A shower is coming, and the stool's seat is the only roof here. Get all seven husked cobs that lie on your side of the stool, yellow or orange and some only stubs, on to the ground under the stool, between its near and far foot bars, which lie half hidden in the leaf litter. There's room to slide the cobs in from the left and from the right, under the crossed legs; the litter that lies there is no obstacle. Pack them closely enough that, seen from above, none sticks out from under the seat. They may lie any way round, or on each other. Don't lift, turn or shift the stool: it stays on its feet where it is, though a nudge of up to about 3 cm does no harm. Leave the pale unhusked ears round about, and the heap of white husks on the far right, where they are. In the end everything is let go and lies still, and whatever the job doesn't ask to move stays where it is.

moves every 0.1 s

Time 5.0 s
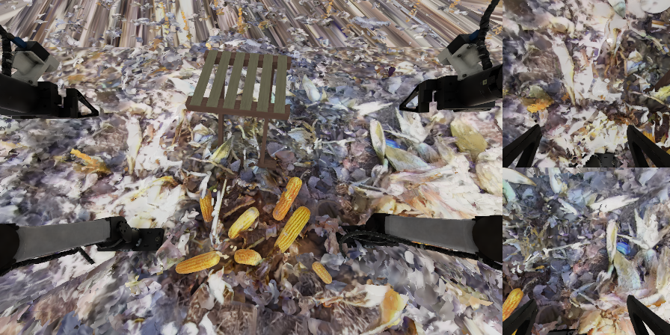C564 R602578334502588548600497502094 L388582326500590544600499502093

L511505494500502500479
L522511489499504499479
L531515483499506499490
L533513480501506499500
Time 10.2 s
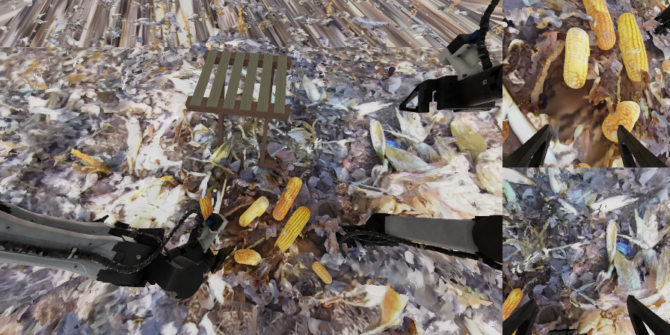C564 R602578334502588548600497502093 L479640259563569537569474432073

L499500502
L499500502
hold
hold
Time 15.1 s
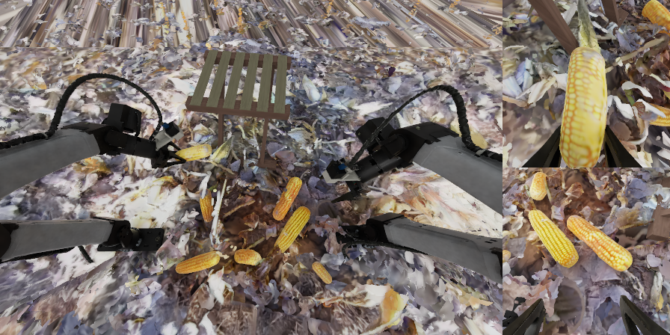C564 R554625293441578479476508597079 L436632326566573519541486410043

R482510478497483512500 L486485529510512490490
R482509477497483512500 L490489531510512489490
R482509477497483512500 L493491533510512489490
R482508477496483513500 L500493536510512489490
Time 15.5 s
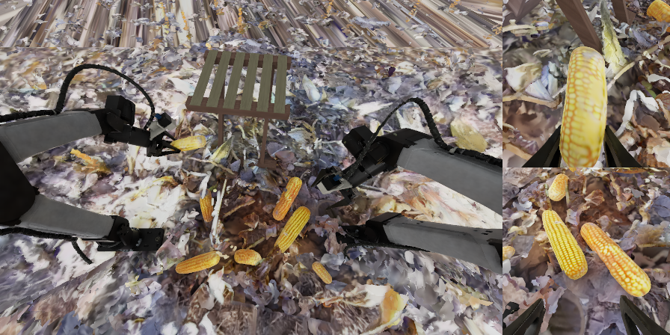C564 R550629288440573468459505591079 L429635338570569517534489407043

R483508477496484513500 L504494537511512490490
R487504482496489510500 L507490524509509491490
R488502483496490510500 L510489522508508491490
R489501484496491509500 L512488521508507491490
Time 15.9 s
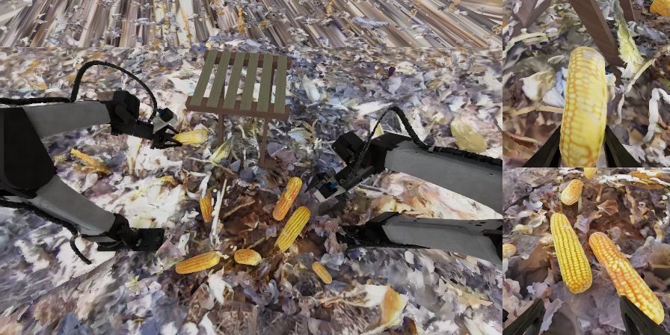C564 R546633284439569461447501585079 L429637347573566516527493404043

R490503482494491509500 L513489525507507491490
R493501483494493507500 L512489517506506491490
R494500485494494506500 L514487514506506492490
R495499485494495506500 L514486512506505492490
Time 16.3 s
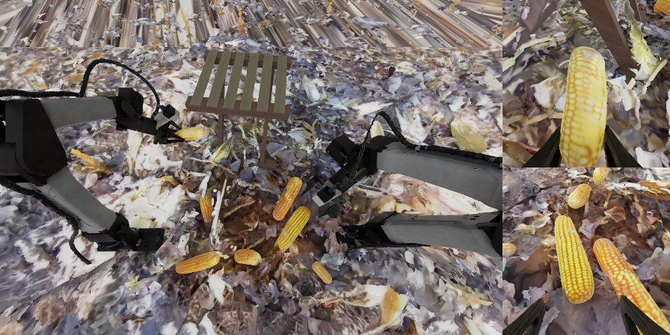C564 R544634283439566456441498581079 L429639353575564515524496403043

R495499484494495505500 L515485513505505492490
R496499484494496504500 L515486511505505492490
R496498485494496504500 L515486510505505492490
R497498486493496504500 L515486509505505492490
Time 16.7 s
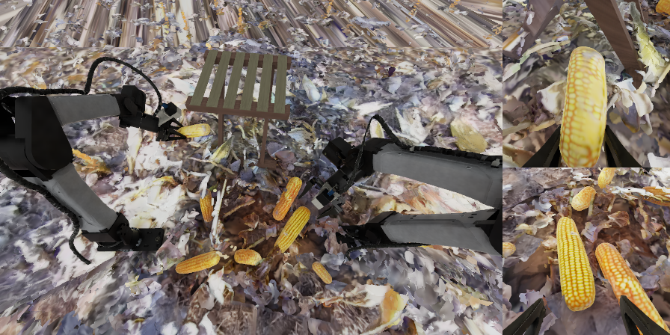C564 R543635281439564454438496578079 L430639356576563515522497402043

R497499486492496504500 L514486510504505492490
R498498485493496503500 L514486509504504492490
R498497486493498503500 L513486506504504493490
R499495487493499502500 L512486502503503493490
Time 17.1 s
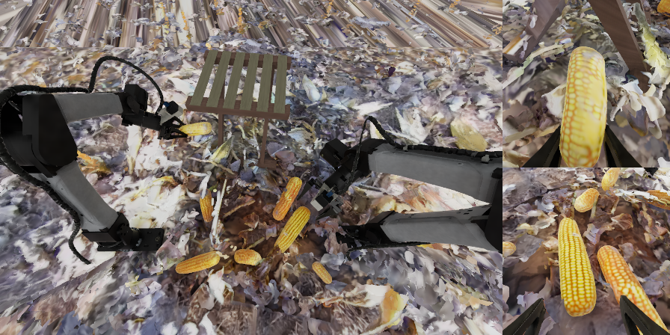C564 R542636280439563452435495576079 L431640358577562515520498402043

R500495488493499502500 L511485502503503493490
R500495489493499502500 L511485502503503493490
R500495489493499502500 L511485502503503493490
R501496489493500501500 L510485502503503493490
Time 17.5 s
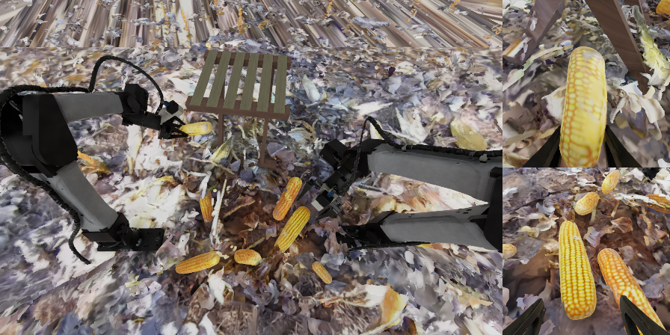C564 R542636280438561451435495576079 L432639359578561515519499402043

R502497490494500500500 L509487501502503494490
R502498493496500499500 L506491500501502495490
R501498497 L504495499500501497490
L502499498
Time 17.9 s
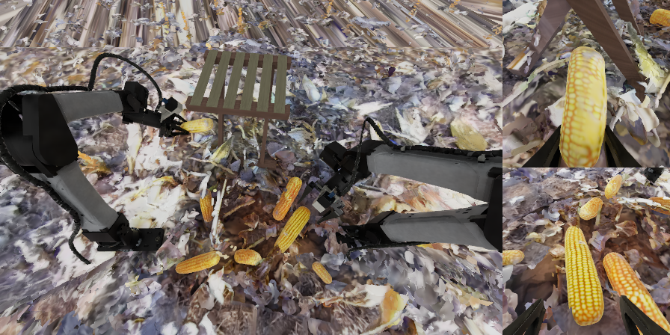C564 R542635277438559448435499576079 L434636359581557514517500402043

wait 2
L499501499
hold
L499502499
hold
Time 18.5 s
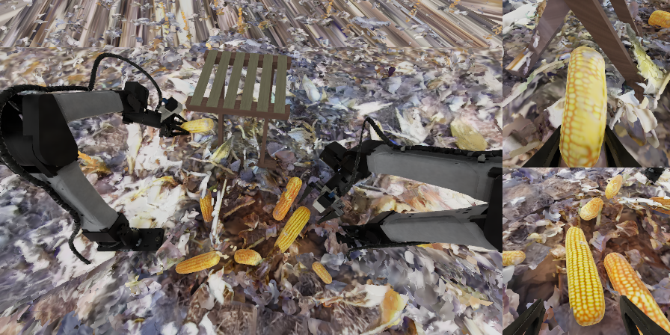C564 R542635277438559448435499576079 L434636359581557514517500401043

hold
L507507508500502501490
L515513515499504502490
L523517522500506502490
L526517522500506502490
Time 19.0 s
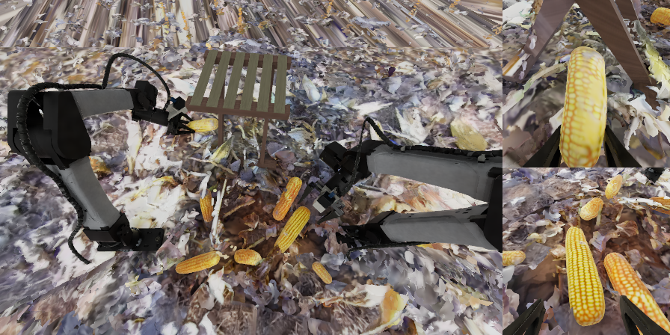C564 R542635277438559448435499576079 L440640364582557509512499401043

L527516521501506503490
L527514520501506503490
L528514520501506502490
L528515518501505502490
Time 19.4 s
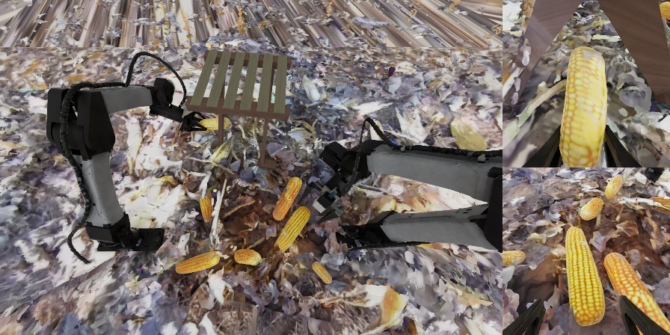C564 R542635277438559448435499576079 L450644371582557503503501400043

L528515517500505502490
L529514516500504501490
L529513519500503500490
L528513519499501499490
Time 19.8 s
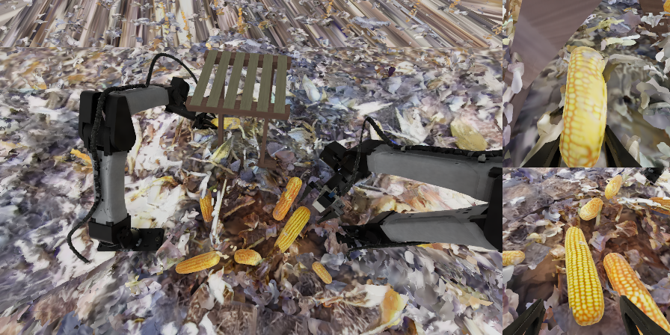C564 R542635277438559448435499576079 L461649376583556499497502400043

L525512521498500498490
L522510520497498496490
L516506516496498495490
L511502511495498495490
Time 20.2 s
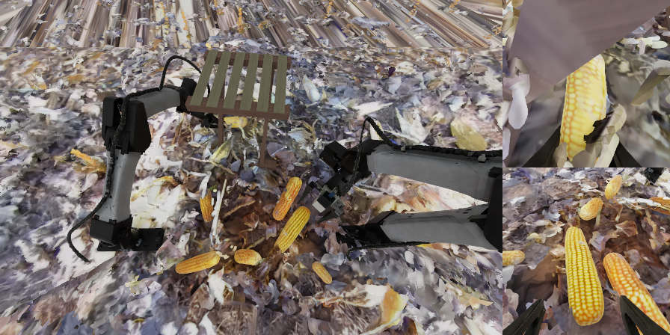C564 R542635277438559448435499576079 L467653382584554497497500400043

L508499508496498496490
L508499505497499497490
L506499502498499498514
L505499502499499499514
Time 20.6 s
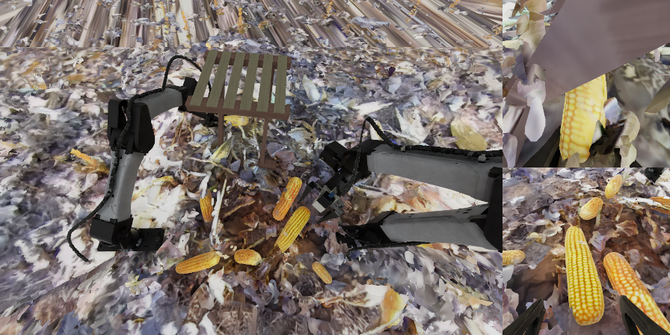C564 R542635277438559448435499576079 L469653383586552497498498400049

L503499501499499499513
L501501502
L486498503
L471494504500497501500
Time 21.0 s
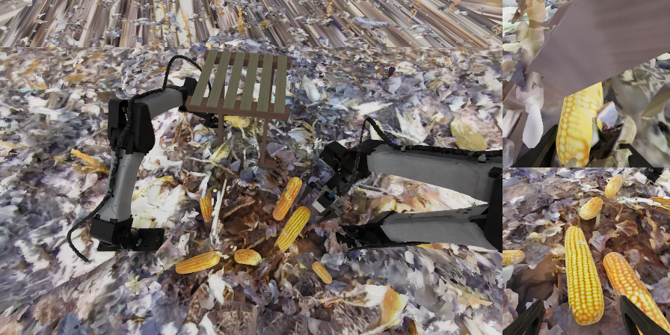C564 R542635278438559448435499576079 L469653383586550496497497400055

L473494503
L464490504502497501500
L459485503503497501500
L464480492505498501500
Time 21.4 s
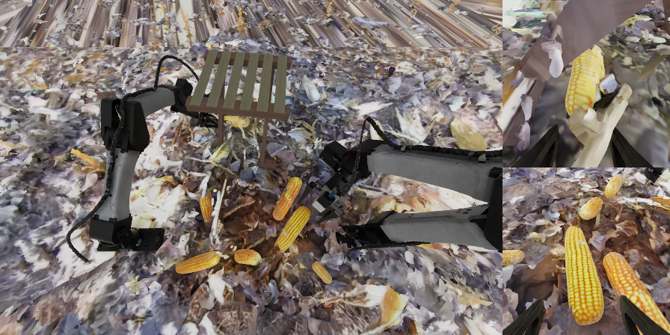C564 R542635278438559448435499576079 L459654383586551498501495400055

L469473485507499501500
R498511500 L478468476509500501500
R496522501 L486467475511502500500
R496531500 L489472472511502501500
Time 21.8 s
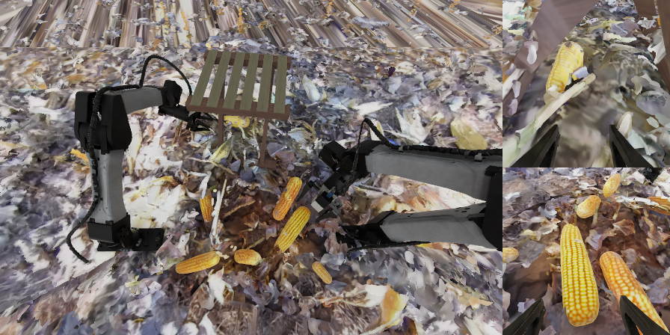C564 R541637279438560449435497576079 L453648374586551499501496400055

R498536497 L490477469510502501500
R499531497 L490481466509502501500
R500526498 L492482465509502501500
R500520498499500500491 L494482465509502502500
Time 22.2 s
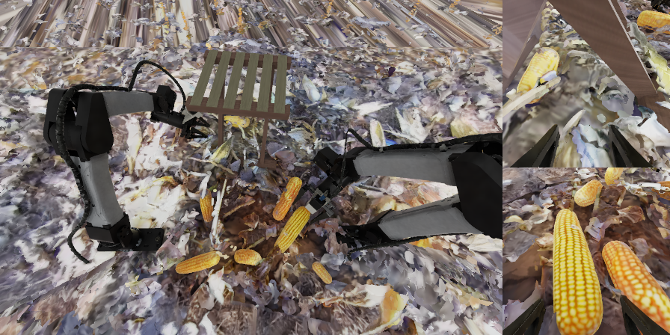C564 R540646279438560449435498576076 L451644361586551498499499400055

R502517496499499500491 L496483463509502502500
R502512495498499500460 L499485462509503502500
R503508494498500499460 L500487462508503502500
R503506494498500499460 L504490461507504503500
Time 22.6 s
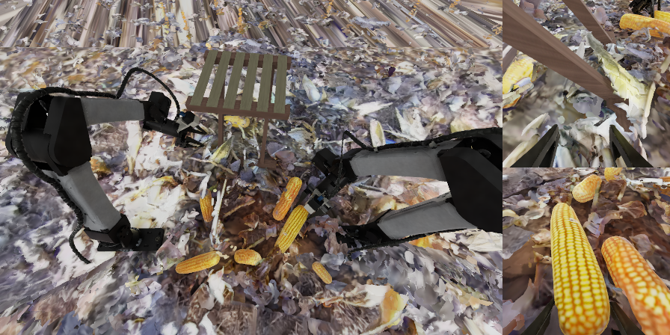C564 R540648279438560449435497576051 L451640347586551497496501400055

R503506494498499499460 L505491461507504503500
R503506494498499500460 L507493461506504504500
R503506494498499499460 L507494461506503505500
R503494495498502500490 L508495461505504505500
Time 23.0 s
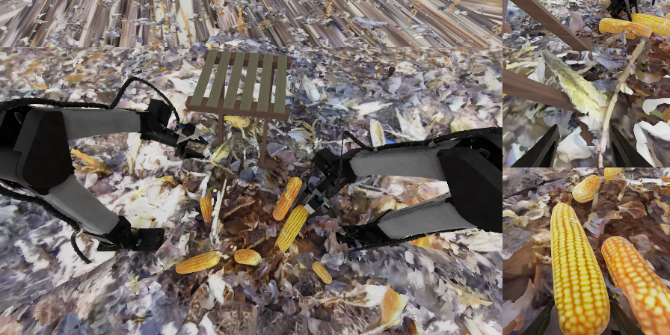C564 R540648279438559449435497576051 L455637333586551493490504401055

R504483496497504500490 L509497462504503506500
R504475497497506501490 L510498464503503506500
R503468499495509502490 L511499463503503506500
R504465501492512503490 L513499464503504506500
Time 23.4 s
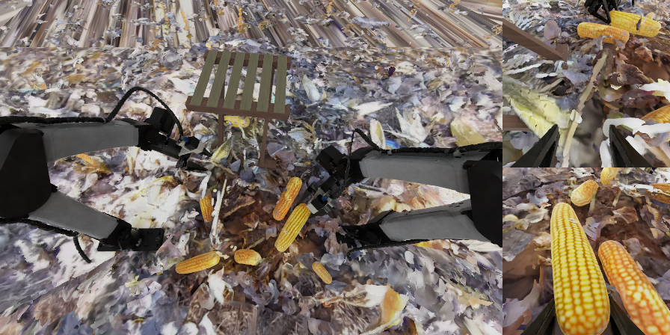C564 R541643280436561454438494578051 L460635319584553487482504402055

R504464503490513504490 L515500466502504506500
R503465507490515505490 L517500468502504507500
R502464512491515506490 L518501469502504507500
R500465517492516507490 L520500470502504507500
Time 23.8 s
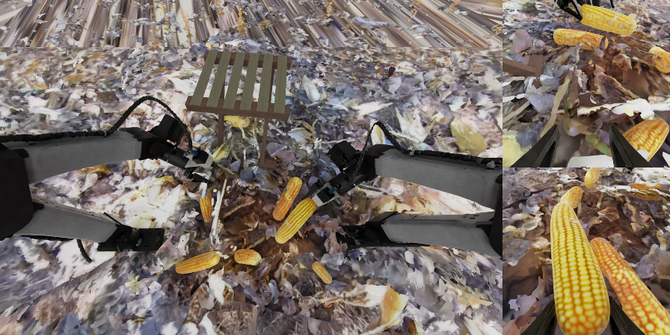C564 R544637284430561462449496586051 L467634306580555478472503404055

R500467520493516508490 L521500471502504506500
R500470521494515508490 L523499473502504506500
R501472522494515508490 L523499475502504506500
R501475524495514508490 L526499478503504505500
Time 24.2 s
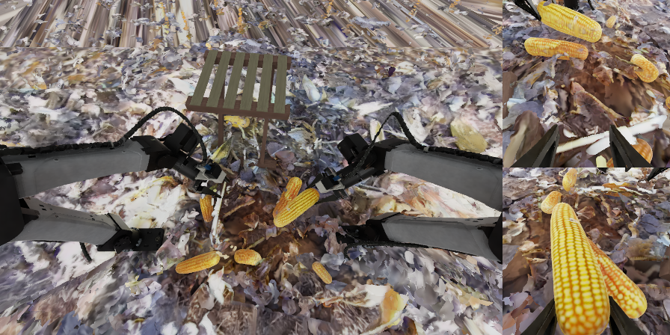C564 R546634292425560472463497593051 L476634294575558468461499408055

R501478526496514507490 L529496481504505504500
R501480527496514507490 L533494485505505502500
R501482528496514507490 L535496487504505502500
R501484530497514507490 L535499486503504503500
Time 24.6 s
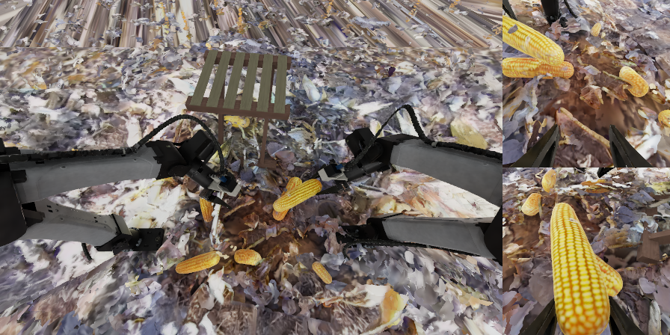C564 R548632299422560481476498597051 L486631285570559459451499413055

R501485532499514507490 L535500486503504503500
R502486533500514508490 L537500486504504502500
R502486535500513508490 L538500486504504501500
R503487535500513507490 L538501486504504501500
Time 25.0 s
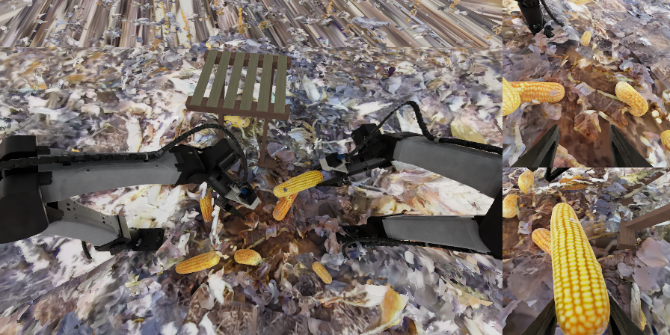C564 R551633307420560491489499599051 L497631276565559452442497419055

R502486536501513507490 L538501486504504500500
R503486536501513507490 L539501486504503499500
R504487536501513507490 L538502486503503499500
R504487538502513507490 L539503485503503498500
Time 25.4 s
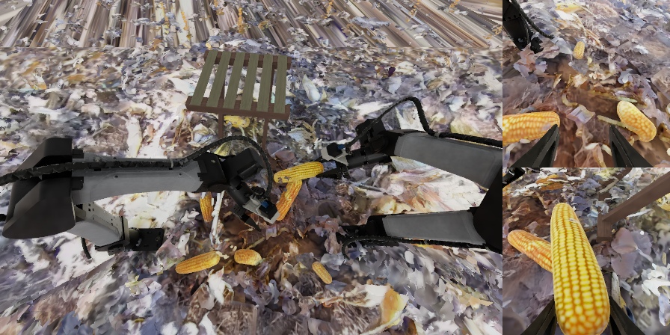C564 R553633316420560501502500600051 L509631268560559445435496424055

R504487538502513507490 L540504485503502498500
R504487538503512507490 L540504484503502497500
R505487539503512507490 L540505483502502497500
R505488540503512506490 L541506484502501496500
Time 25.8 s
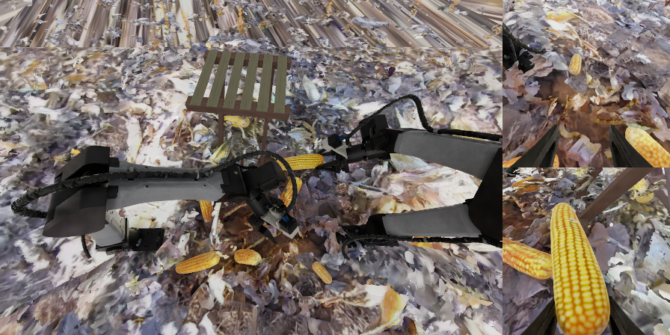C564 R555634324420559510514502599051 L520633260557557440429496429055

R505487540503512506490 L541507484501501496500
R504488541504512506490 L540509483501501496500
R503488541504511505490 L540510482500501495500
R503488540505511505490 L537509483500500495500
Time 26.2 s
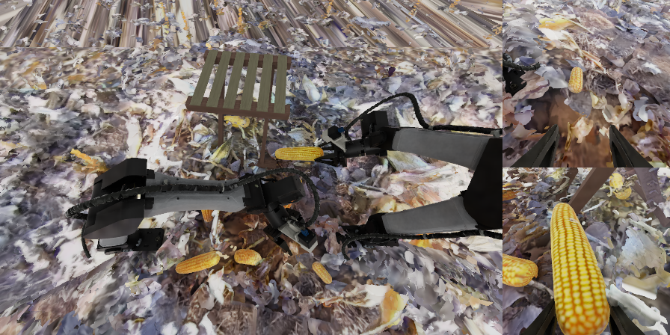C564 R556635333421558518525504597051 L531637252555555437426496433055

R502487534505508504490 L529506489500499495500
R501486531506507504490 L525505493500499495500
R500486529505506504490 L523504495500499495500
R499486528506505504490 L523504495500499495500
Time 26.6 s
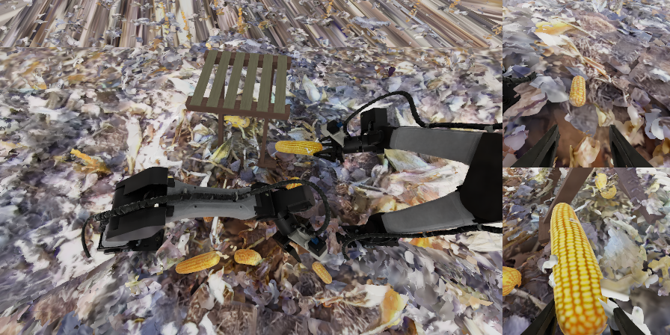C564 R557636338422558523532505595051 L538639248555553435425497434055

R499486526506504504490 L520505495500499495500
R499486524506504503490 L517504495500499496500
R499486522506503503490 L516502497500499496500
R499485521507503503490 L515501498500499496500
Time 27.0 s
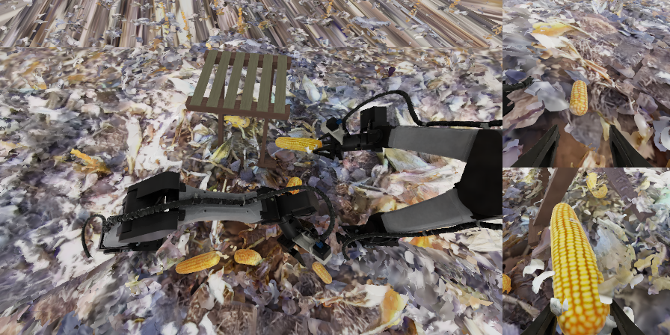C564 R557636341423558526536505593051 L541642246554551433424496435055

R498485521507502503490 L515501498500499496500
R497485520507502503490 L514502498501499496500
R497486519507501503490 L513503498501498496500
R497485517507500503490 L511501499501498496500
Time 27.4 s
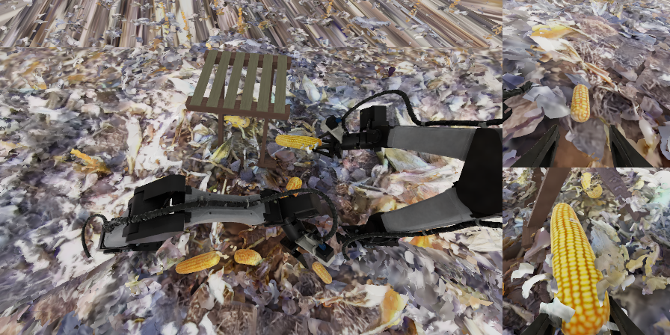C564 R557636343424558528538505592051 L543642244554550432423496436055

R497485516507500503490 L509500501501498497500
R497484515507499503490 L508500503502498497500
R497484515507499503490 L508500504502498497500
R497484514507499503490 L508500504502498497500
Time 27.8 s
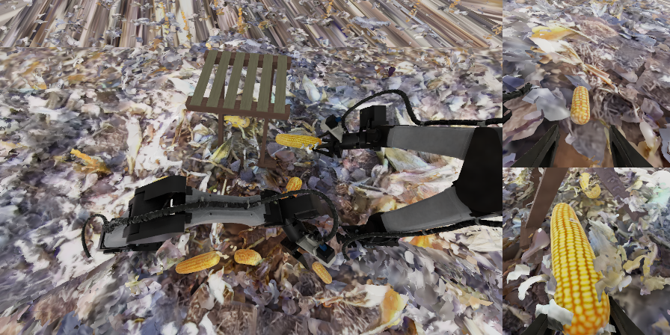C564 R557636344424558529539505592051 L543642244555549432423497436055

R497484513507499503490 L507501504502498497500
R497486511506499503490 L506501504502498498500
R497490506504499503490 L505501503
R497493502502498503490 L504501503
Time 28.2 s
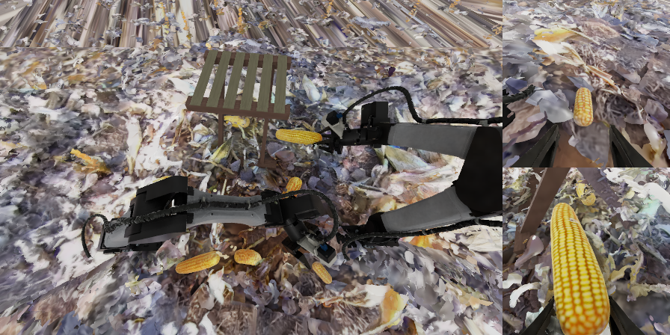C564 R557634347424556532539501592051 L544642244556548433424498435055

R497496500501498503490 L503501503
R498497499 L501501502
hold
hold
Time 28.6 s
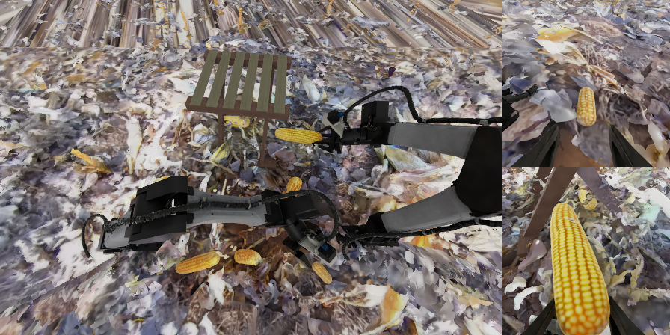C564 R556632347422554531538501593051 L545642245557549434424499435055

hold
hold
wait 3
R492509506498502498490 L504510492
R483518513496504497490 L508521485
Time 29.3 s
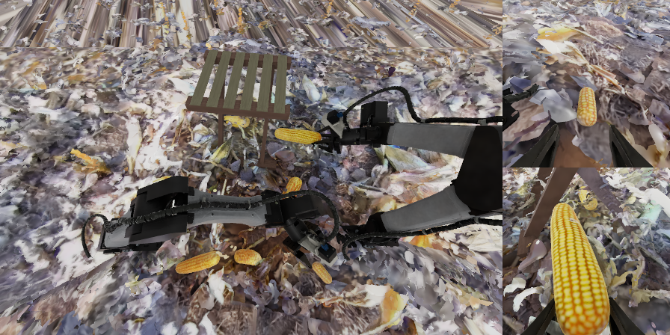C564 R555634347421554530537502593051 L546643244557549434425499434055

R474524516496506496490 L513529480
R470524519496508495490 L515531478
R469518519499509496490 L515524483
R468514519500509497490 L515515488
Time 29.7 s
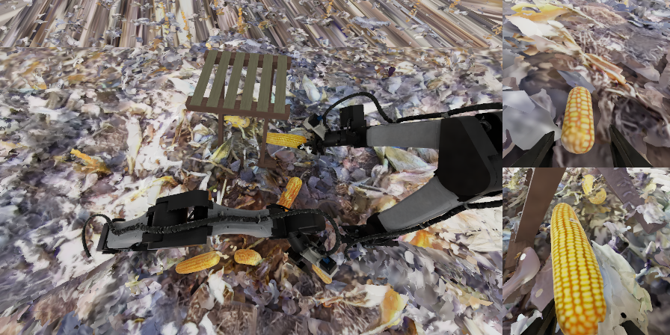C564 R543641349422557527537507593051 L549654237555550433424498435055

R466509517502508499490 L512506493500498497493
R465507516502508499490 L508507495500499499493
R463504516504508500490 L503507497500499500460
R462502517505508501490 L501507498500499501460
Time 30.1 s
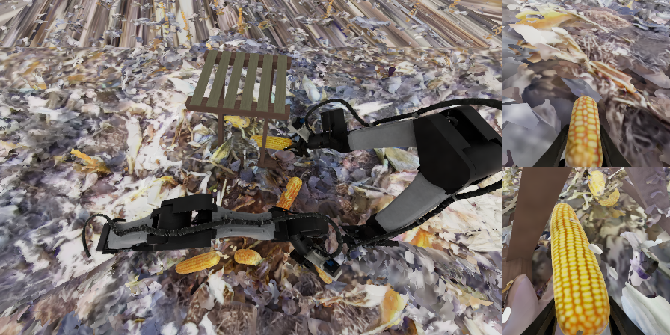C564 R530646349422558525537509592051 L552654236557548434424500435030

R463502515506507502490 L499506499500500501469
R463502513506506503490 L498506499500500501471
R467502509507505503490 L498506499500500501471
R469503505508504504490 L498506499500500501471
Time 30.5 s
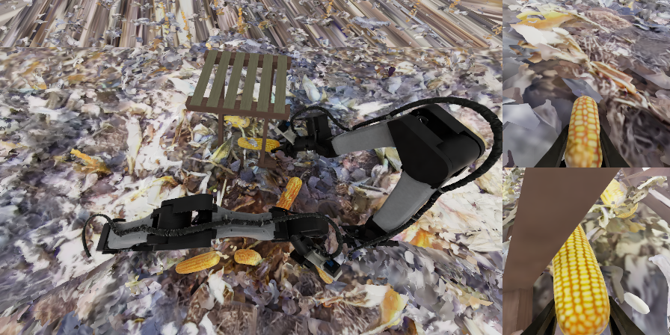C564 R518648348420554526535508593051 L552654236558548434425500434029

R477505503507502504490 L494492502501499502490
R484506502507501504490 L491477505501497503490
R493506503504502502490 L491477505501497503490
R495507501503502500490 L483470513502496504490
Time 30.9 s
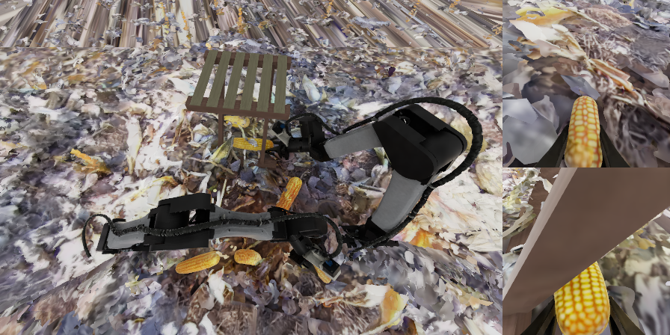C564 R513648348417549527533504594051 L550654236557550435426498433029

R495508499501503499490 L478463520503495503490
R496508499500503499514 L471459526503494502490
R498508499500504498514 L470457532503494500490
R499508500500504498513 L470461537503494499490
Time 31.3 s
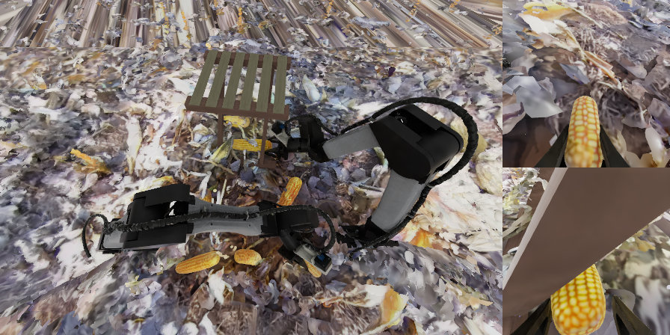C564 R512648349417548528533503594063 L541648242557555439430495429029

R498507497499503498500 L469467537504495499490
R512504497499503498500 L467473534504495499490
R525502496499503498500 L465475531504496499490
R536499494499502498500 L464475531503496499490
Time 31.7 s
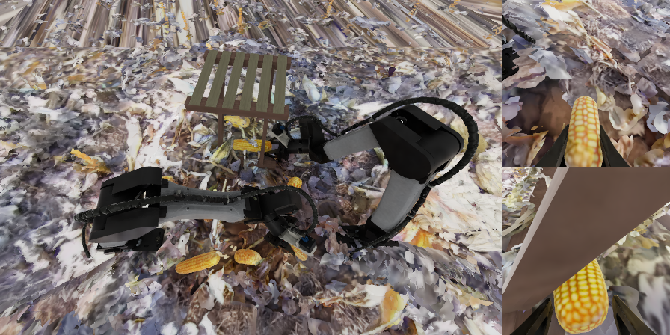C564 R514649347416548526532505595063 L530645252559558444435494425029

R544494495500503498500 L465474531503496498490
R542489496501505496500 L465475531503496498490
R537490491499505493500 L464477530503496498490
R529491483497507489500 L463479529503496498490
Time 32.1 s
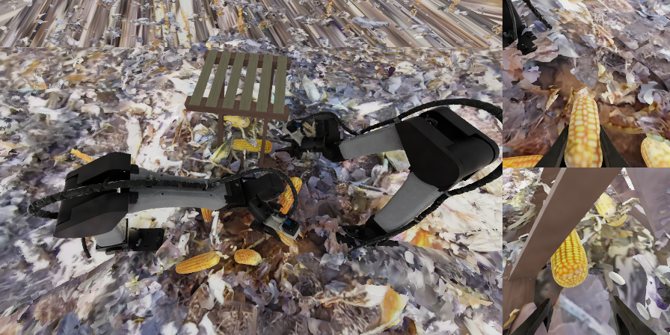C564 R524643347417548530535503593063 L520642262561560449440494420029

R525493478495509486500 L462481529502496498490
R520496472494511483508 L462482528502495498490
R516500469493513481508 L462482527502495497490
R512507465492514481500 L461482525501496497490
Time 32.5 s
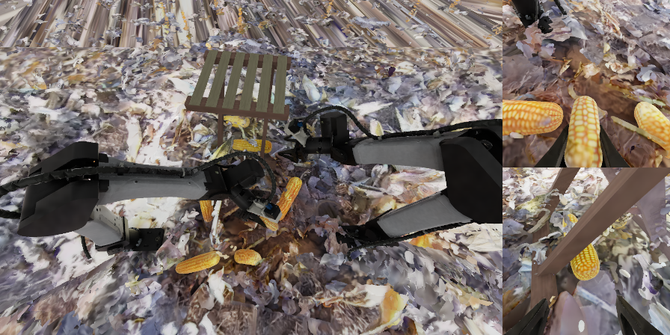C564 R525635339422554533539500592071 L509641272565562456447495415029

R511511465491516480500 L462482525501496497490
R509515467490518480500 L462483525501496497490
R507515470491519480500 L461485523500496496490
R505514473493521482500 L460486521500496496490
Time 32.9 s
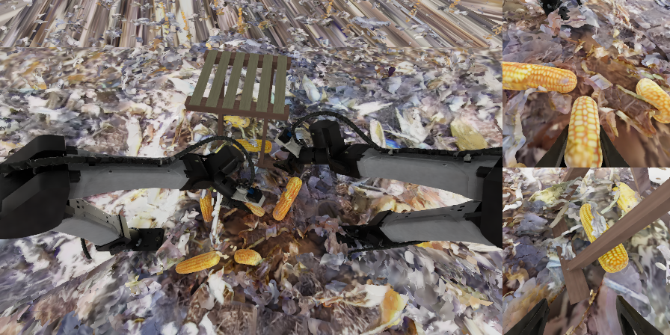C564 R520634326432566533544500590071 L497640282568563463455496411029

R503511478494522483500 L460486521500496496490
R499505483497522484500 L462486521500496496490
R496499488499522486500 L462486520499496495490
R494496491500523488500 L462487519499496495490
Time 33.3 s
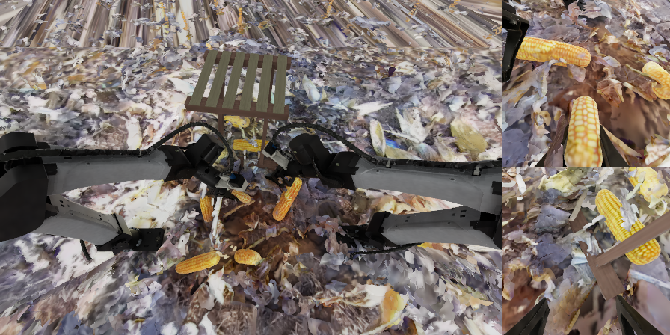C564 R512634316442574535552500586071 L486639292572562470464497407029

R495499491500523488500 L461488518499496495490
R496503492500524487500 L463488519499496495490
R496504492501523488500 L464488519500496495490
R495502493503523489500 L465489519500496495490
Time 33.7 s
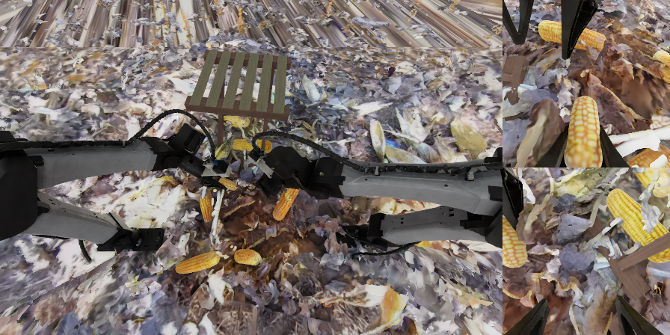C564 R503633308451579538561499579071 L475639303576561478474498403029

R495501493504523490500 L465489518499496495490
R494500493505523491500 L466488518499496495490
R494499494506523492500 L467488519499496494490
R495499494508523492500 L470487521500497494490
